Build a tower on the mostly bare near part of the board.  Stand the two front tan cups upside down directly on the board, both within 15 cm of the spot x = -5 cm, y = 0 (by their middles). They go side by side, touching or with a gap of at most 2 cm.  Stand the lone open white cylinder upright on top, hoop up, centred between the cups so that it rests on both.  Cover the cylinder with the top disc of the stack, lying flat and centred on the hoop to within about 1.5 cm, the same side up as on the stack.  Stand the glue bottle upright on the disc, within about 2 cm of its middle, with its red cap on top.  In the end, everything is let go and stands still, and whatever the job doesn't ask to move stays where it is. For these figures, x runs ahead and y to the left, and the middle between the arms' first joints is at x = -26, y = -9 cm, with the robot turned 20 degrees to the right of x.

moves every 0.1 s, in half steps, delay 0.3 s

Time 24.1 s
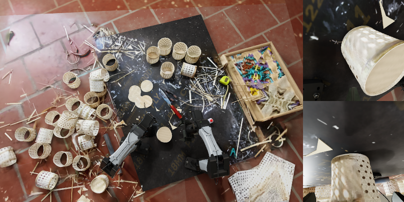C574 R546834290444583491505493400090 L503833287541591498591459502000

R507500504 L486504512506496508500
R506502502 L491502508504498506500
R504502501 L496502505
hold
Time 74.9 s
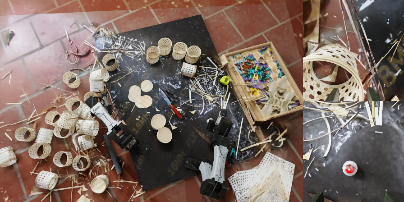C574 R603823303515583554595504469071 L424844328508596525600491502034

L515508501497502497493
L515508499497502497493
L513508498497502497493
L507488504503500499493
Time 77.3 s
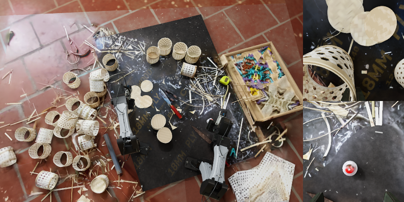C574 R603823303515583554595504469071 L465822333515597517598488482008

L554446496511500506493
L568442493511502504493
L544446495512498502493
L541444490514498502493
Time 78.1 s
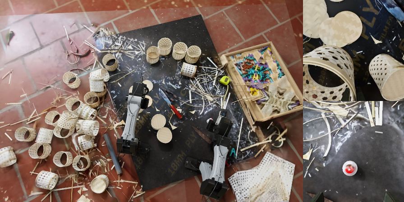C574 R603823303515583554595504469071 L487814331515598514596489473008

L546450469513500500493
L557446462513502500493
L538450474513498498493
L533456469513496498493
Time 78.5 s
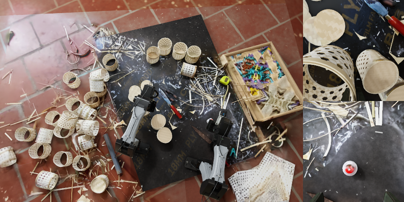C574 R603823303515583554595504469071 L498810325515598514594490468008

L533462456513498498493
L541462444513502498493
L524464459513498498493
L521470456511496497493
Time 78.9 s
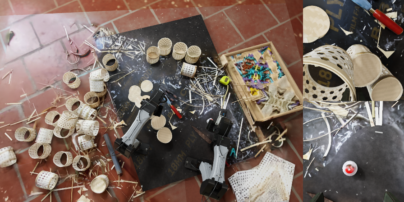C574 R603823303515583554595504469071 L507808318515598513592490463008

L525474449511498497493
L531476437509500497493
L517478453509496499493
L517484455509494499493
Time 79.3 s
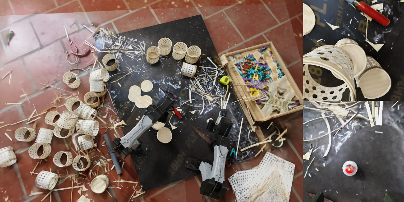C574 R603823303515583554595504469071 L514806309517598515590491458008

L519486456509496499493
L521488456507498498493
L515488467507496498493
L506500481507494498493
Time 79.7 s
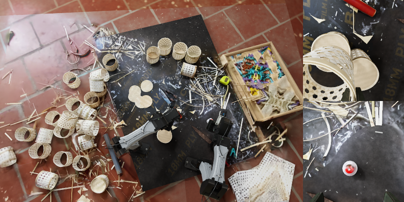C574 R603823303515583554595504469071 L520805299517597514588491454008

L502508492509494499493
L500514500508494501493
L499510502507496498493
L499504504508496496493
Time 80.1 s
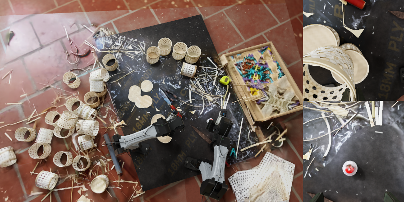C574 R603823303515583554595504469071 L523807293517597514588491453008

L496502505508496496493
L494502506508498496493
L493502508509498497493
L493500508509498497493
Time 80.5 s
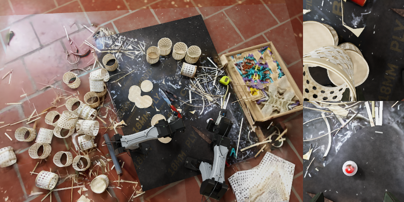C574 R603823303515583554595504469071 L524810292516598514588492454008

L493494508508498494493
L494488511508498494493
L495484509508498494493
L495484509508498494493
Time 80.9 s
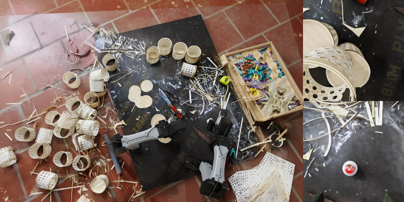C574 R603823303515583554595504469071 L524813292515598514589493454008

L495484509508498494493
L495486509508498496493
L497488510508500496493
L498492508
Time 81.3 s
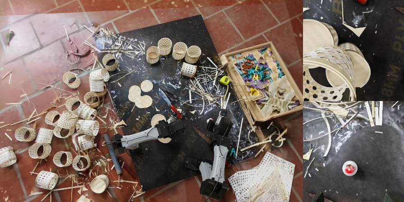C574 R603823303515583554595504469071 L524813292516598515589492454008

L499494504
L499496502
hold
hold
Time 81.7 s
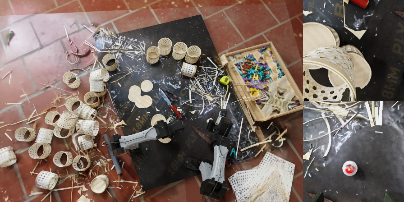C574 R603823303515583554595504469071 L523811293517597518589492455008

hold
L504504499
L505510497
L505518497
L499524496
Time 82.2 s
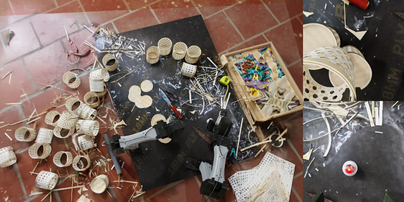C574 R603823303515583554595504469071 L523811293518597518589492455008

L497524495
L497520495
L497516495
L495512496
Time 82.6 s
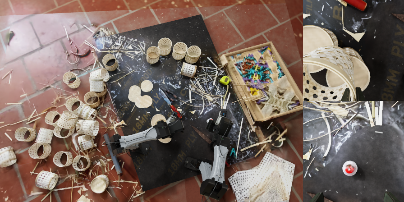C574 R603823303515583554595504469071 L524814293519596519589492454008

L495510496499500502523
L497508497499498502523
L497508497499498502516
L497508497
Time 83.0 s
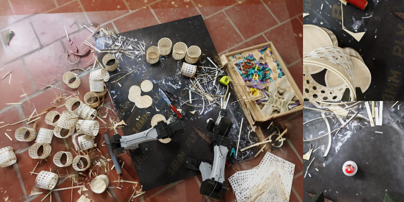C574 R603823303515583554595504469071 L524815293519596519588492454014

L497508497
L497506497
L499480497
L500454500
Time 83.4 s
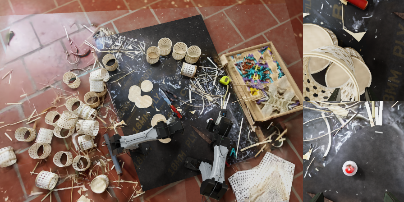C574 R603823303515583554595504469071 L524815293518597519589492454030

L498432514500502500500
L503422530
L493450554500508500500
L483476572499514502500
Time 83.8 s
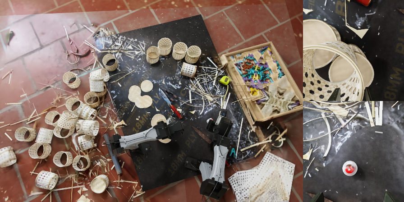C574 R603823303515583554595504469071 L523810292517597518589493455030

L478494573498518506500
L479496571496524505500
L482494574497526503500
L483494577497526501500
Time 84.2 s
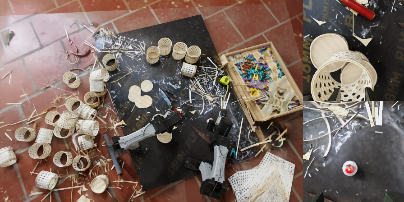C574 R603823303515583554595504469071 L518805303515597521590496456030

L482500574498528499540
L480508574500528500540
L480510567500526500540
L474522559498526499523
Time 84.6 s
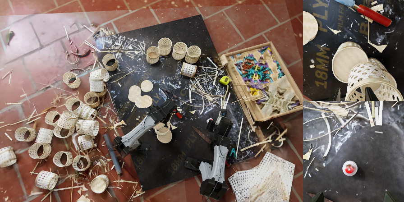C574 R603823303515583554595504469071 L512807316512598518587499451052

L467534555498526499510
L464546545496524501500
L460558538492524504500
L459564535492524504500
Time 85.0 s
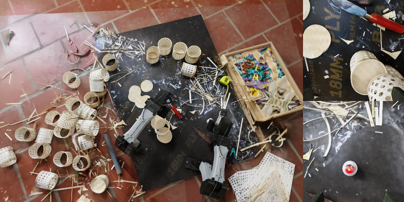C574 R603823303515583554595504469071 L507809328513597520583501445092

L457566534493522502500
L457566534493522502500
L457566534493522502500
L457566534493522502500
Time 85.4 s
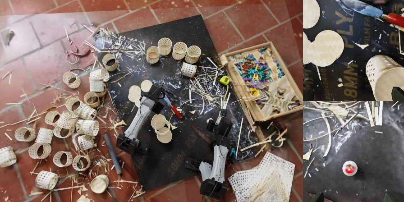C574 R603823303515583554595504469071 L498818335511597520579504439092

R500518500 L458566531492522499500
R500532500 L464562526492520499500
R499542497 L472556520492518498500
R497534495 L483544513492516498500
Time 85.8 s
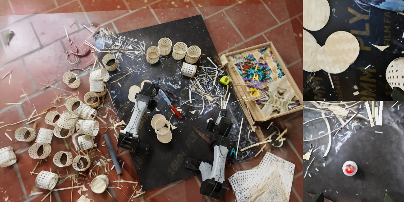C574 R603824304515582555595504469071 L490828343509598519575506435092

R499532497 L492540506493512496500
R499528497 L499540502494510494500
R499528497 L501538498494506494500
R499524497 L501536496494504494500
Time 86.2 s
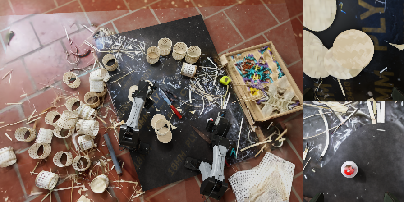C574 R603829303515582555595504469071 L486834346508598518571507430092

R499522497 L503532499494504494500
R499516497 L503524499492504493500
R499516497 L503524497492502493500
R498516499 L503526497494502494500
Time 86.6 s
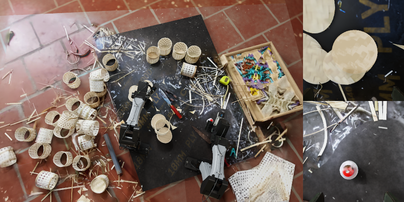C574 R603833303515582555595504469071 L485838346508598518570508429092

R499520497 L503528497494502494500
R499516497 L504524495494502494500
R499510497 L503518497494502494500
R498504499 L503514497494502494500
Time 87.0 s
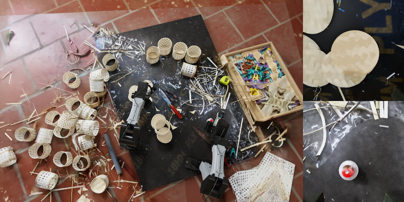C574 R603835303515582555595504469071 L485841347508598518570508429092

L503512497494502494500
L503512497494502494500
L503512497494502494500
L505510497494502494500
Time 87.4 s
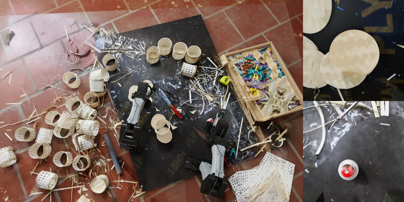C574 R603836303515582555595504469071 L485841346508598518570507429092

L504506499497502495500
hold
hold
hold
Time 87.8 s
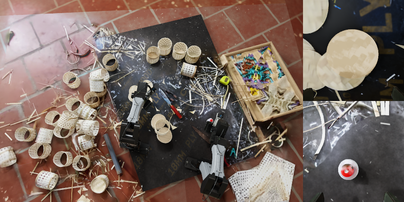C574 R603836303515583554595504469071 L485843346510598515569504428092

hold
hold
R501502503 L497514501
R501504504 L497530503
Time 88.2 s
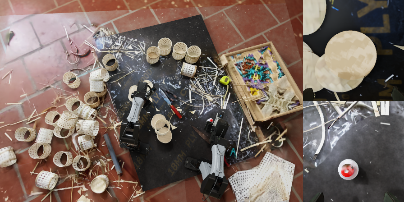C574 R603836303515583554595504469071 L486843346511598515569503428092

R499510508500502500491 L497546503
R498516512498502499491 L497556501
R499524516 L499552497
R498528520 L497546495
R500530521 L497536495
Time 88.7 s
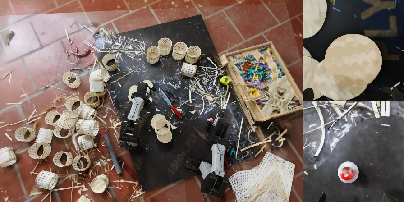C574 R603837304515582555595504468063 L486849348511598517569504428092

R498530518 L499532497
R498528514 L500524494496500501500
R499526510 L498520493493500502500
R500522506 L499512496496496501500
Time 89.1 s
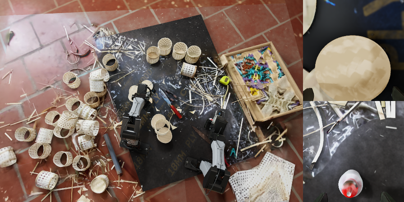C574 R603842309515583554595503468063 L485856347511598516569504428092

R499520502 L501506498497494501500
R499518502 L505506504497478501500
R499518502 L508506507497464501500
R499518502 L511506512497452503500
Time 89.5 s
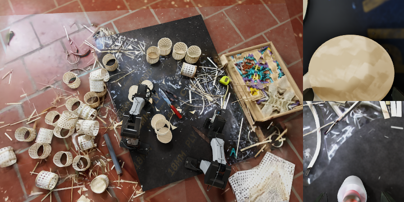C574 R603846310515583554595503468063 L485858347511598515569503428092

R499516502 L510506514496446505500
R499514502 L510506516496442505500
R499512502 L510506516497442503500
R498508499 L508506515497446503500
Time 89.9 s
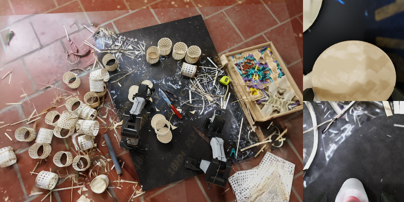C574 R604849310515583554595503468063 L486858348508598517581503441092

R498506499 L506506513497450503500
R498502499501500498462 L504506508497464503488
R499502502501500498462 L503506503497478503488
R498500499501500498483 L507506498496488501494
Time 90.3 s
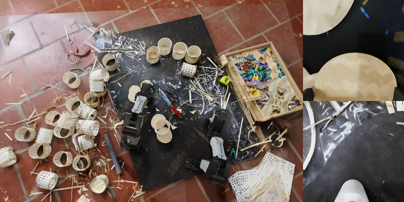C574 R604851311515583554595503468063 L487858350503598519593504464092

R498500499500500500493 L506506496496494501495
R498500499500500500493 L506506496495496503495
R500500500500500500493 L506506496495496503504
R501478509504500499490 L509484505500498500500
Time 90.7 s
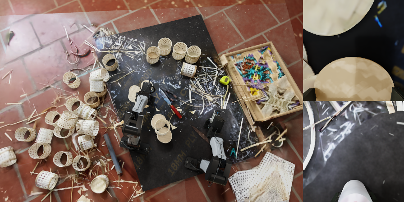C574 R604851311516583554595503468032 L487858351501598519596504471086

R503456516507500498490 L510464514505500497500
R501416511 L510426509505508497500
R501378511505500497490 L506390506507516498500
R491344529511492497490 L516358503514522496500
